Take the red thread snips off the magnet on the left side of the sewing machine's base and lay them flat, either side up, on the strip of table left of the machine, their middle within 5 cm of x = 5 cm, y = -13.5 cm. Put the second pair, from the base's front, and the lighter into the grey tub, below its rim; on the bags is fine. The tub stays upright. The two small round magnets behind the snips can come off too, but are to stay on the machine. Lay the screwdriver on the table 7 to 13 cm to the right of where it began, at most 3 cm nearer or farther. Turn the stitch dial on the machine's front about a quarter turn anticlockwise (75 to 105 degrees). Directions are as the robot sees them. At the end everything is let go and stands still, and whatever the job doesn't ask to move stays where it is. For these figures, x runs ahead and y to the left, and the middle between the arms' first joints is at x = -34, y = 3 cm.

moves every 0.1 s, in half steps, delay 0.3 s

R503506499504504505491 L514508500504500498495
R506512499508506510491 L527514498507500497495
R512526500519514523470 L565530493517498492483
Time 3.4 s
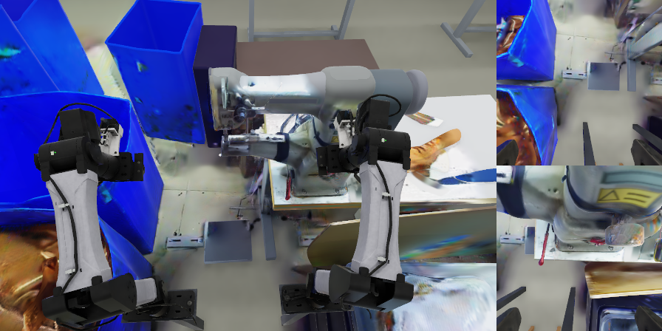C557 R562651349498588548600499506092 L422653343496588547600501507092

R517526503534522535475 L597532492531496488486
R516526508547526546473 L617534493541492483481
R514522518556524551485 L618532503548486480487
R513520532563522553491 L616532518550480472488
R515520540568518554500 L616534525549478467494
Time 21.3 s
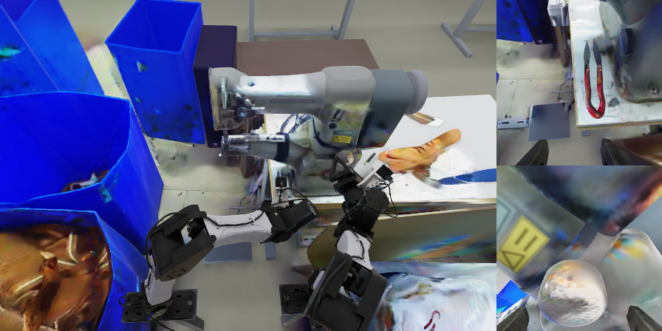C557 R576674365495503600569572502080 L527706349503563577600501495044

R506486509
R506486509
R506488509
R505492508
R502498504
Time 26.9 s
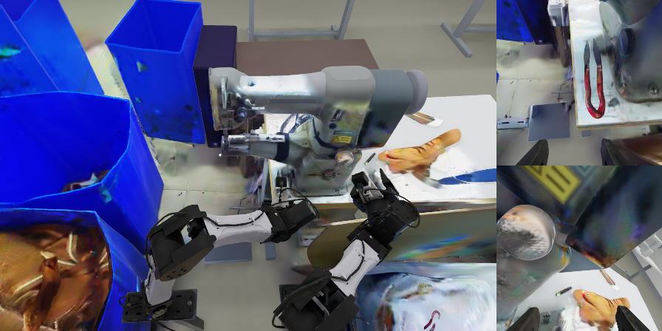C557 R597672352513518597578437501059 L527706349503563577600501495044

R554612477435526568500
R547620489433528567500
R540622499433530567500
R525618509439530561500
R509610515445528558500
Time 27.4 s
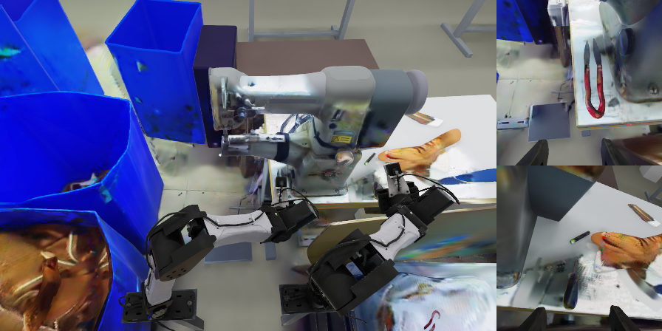C557 R615687352515556581595469505051 L527706349503563577600501495044

R489588510460520546500
R479568503472516534500
R470544491483510524500
R469528490487506520500
R470520491491504518500
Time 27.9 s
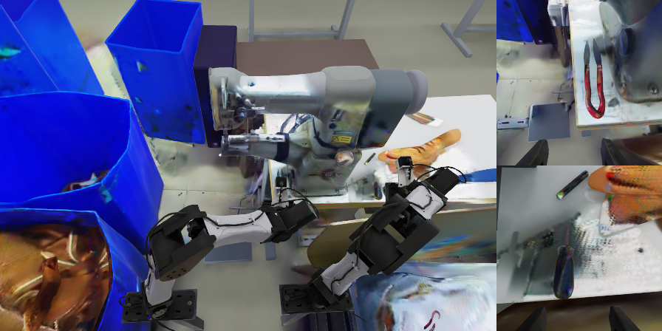C557 R624704358510579561600491495051 L527706349503563577600501495044

R470520491493502519500
R469520493493500519500
R469520493494500517500
R471516494495500516500
R477510495497500512500
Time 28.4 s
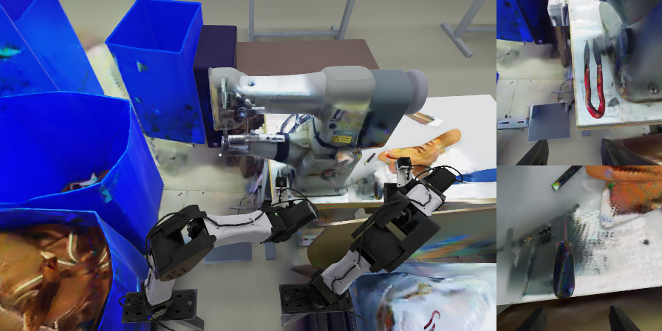C557 R624705357510580559599493493051 L527706349503563577600501495044

R483508497496498510500
R488504497499498506500
R493502500
R498496503
R500496504
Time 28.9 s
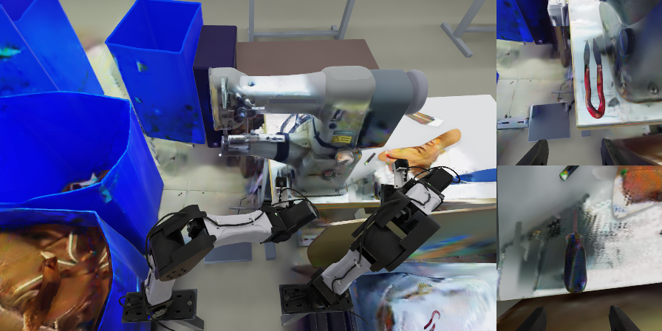C557 R621708356505583556600499492051 L527706349503563577600501495044

R500496504
R501496503
R501496503
hold
hold
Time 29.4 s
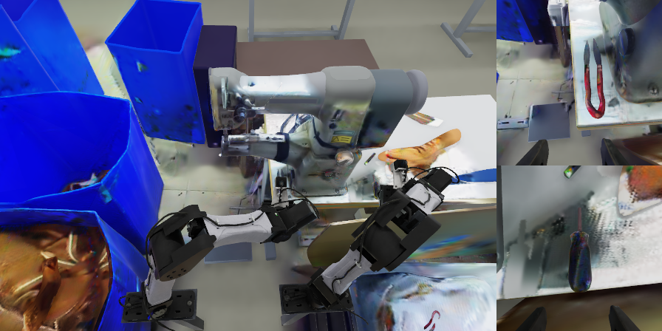C557 R620708356504583556600500493051 L527706349503563577600501495044

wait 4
R514504516504502493500
R524510529507502488500
R528528543506504490500
R526548549505506491500
R521552541503506495500
R518544532500506496500
R520534522500508496500
R519530519499508494500
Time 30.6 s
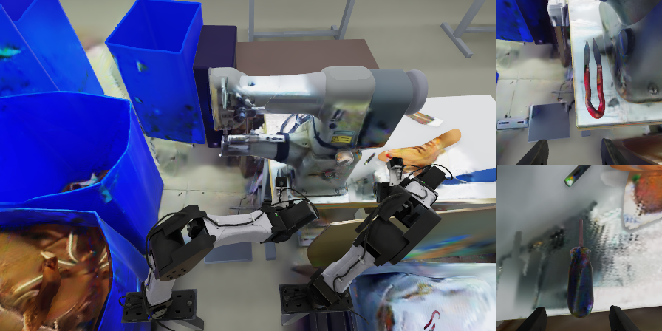C557 R620714363503581558600500495051 L527706349503563577600501495044

R517528515499508494500
R514528511498506496500
R517520506496506495500
R520514503497506493500
R521506501498506492500
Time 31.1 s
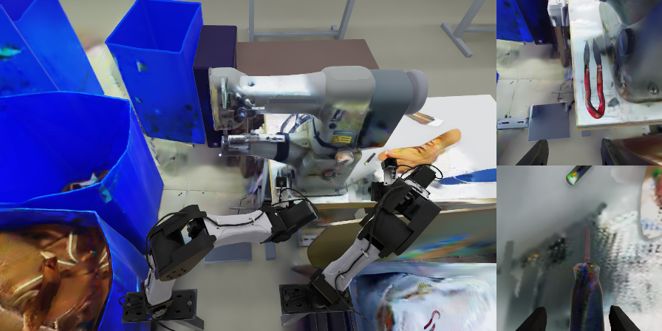C557 R619719366501582558600503494051 L527706349503563577600501495044

R519506500498506492500
R519506500498506492500
R519506500498506492500
R515506498499506494500
R510506499
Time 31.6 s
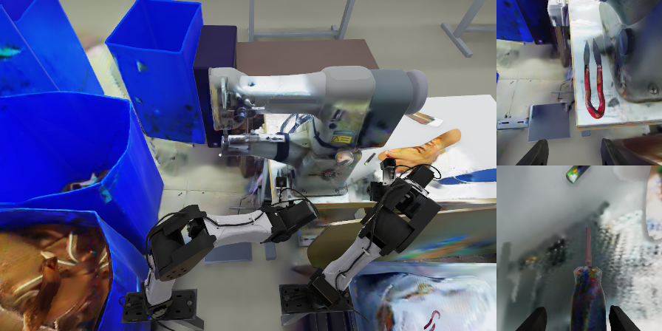C557 R620720367501582557600502494051 L527706349503563577600501495044

R506506499
R502506497
R499504497
hold
R498502496
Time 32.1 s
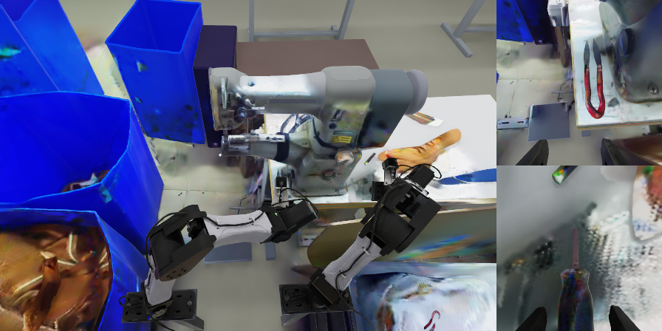C557 R622721367505582557600500492051 L527706349503563577600501495044

R498502496
R497502498
R497502498
R497502498
R497502498
R497502498
hold
R498502496499500502471
R498502496499500502471
R497502498500500500485
R497502498500500500495
R497502498500500500495
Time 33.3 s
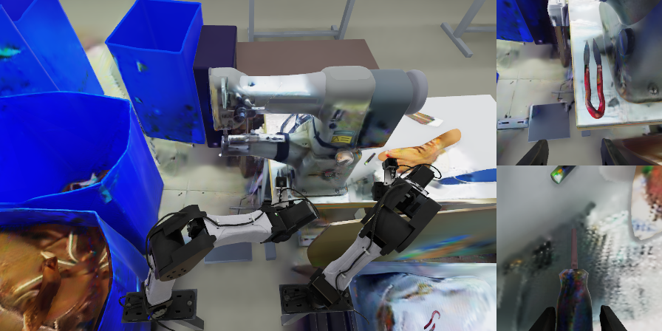C557 R622721367505582557600499492028 L527706349503563577600501495044

R497502498500500500495
R500488493499500502473
R503476488
R518460483
R529446483
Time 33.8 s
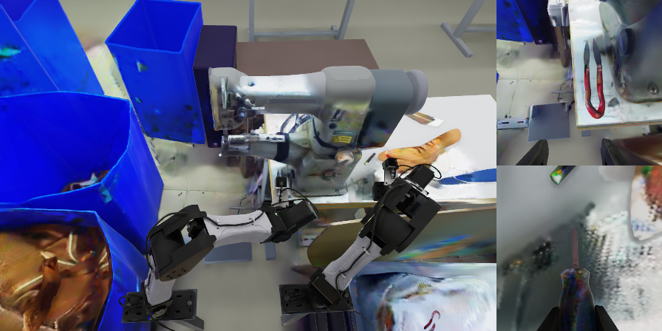C557 R622721367505582557600499491028 L527706349503563577600501495044

R563442490
R591444502
R600460513501494498490
R594486511498492503490
R567510506496490507490
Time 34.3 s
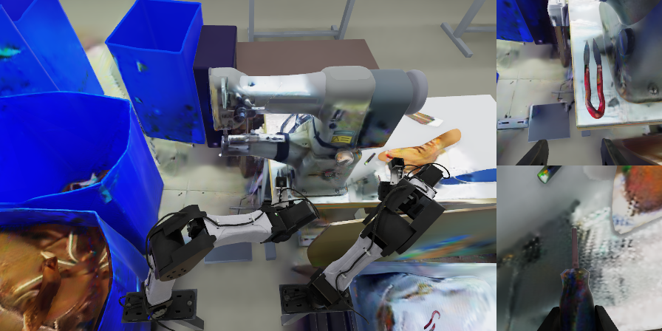C557 R631715366508582556599499489028 L527706349503563577600501495044

R552518504499490506490
R523522500500492507490
R509520501502492504490
R503514502503492502490
R502512504506494501490
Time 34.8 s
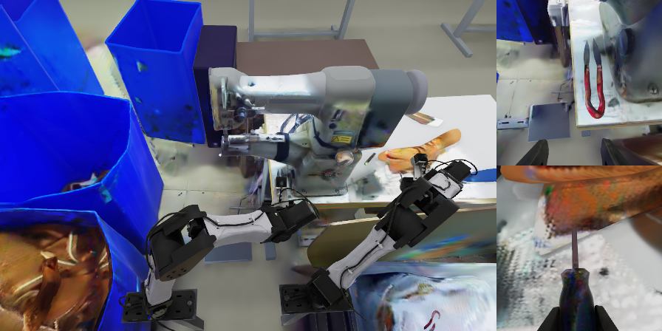C557 R646718368507584554599498489028 L527706349503563577600501495044

R502512504506494501490
R503510502506494501490
R503506502503494502490
R503506502503494502490
R503506502503494502490
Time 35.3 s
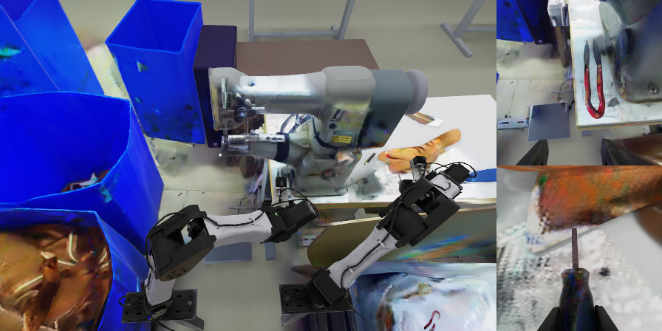C557 R646720368506584554599499490028 L527706349503563577600501495044

R503506502503494502490
R503504502
R502504504
hold
hold
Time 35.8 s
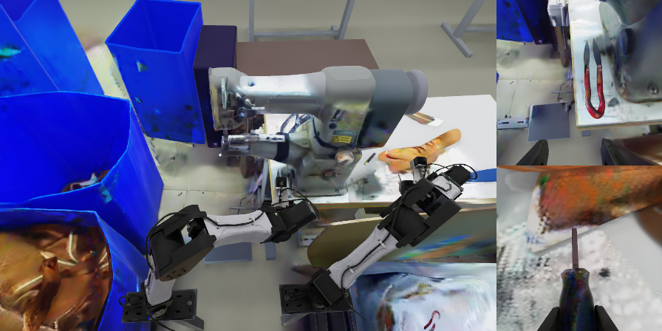C557 R646721368505582556600500492028 L527706349503563577600501495044

hold
hold
hold
R502502497
R502502497
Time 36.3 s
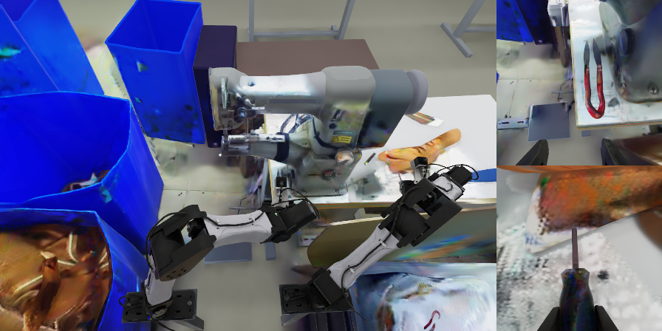C557 R647721368504582557600500493028 L527706349503563577600501495044

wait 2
R499502497498502499521
R499502497498502499521
R500502496498502499519
R500494500
R499490502
R499490502
R498478499
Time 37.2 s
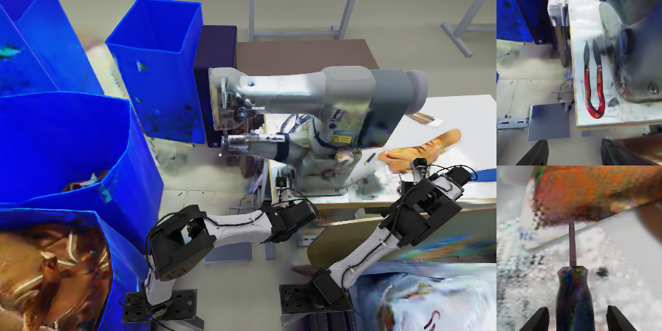C557 R647722367504583555600500492048 L527706349503563577600501495044

R499468494
R496452491
R494438487
R487408487508500498500
R482376487512502496500
R464388520526506492500
R440420552535510496500
R423464579542512500496
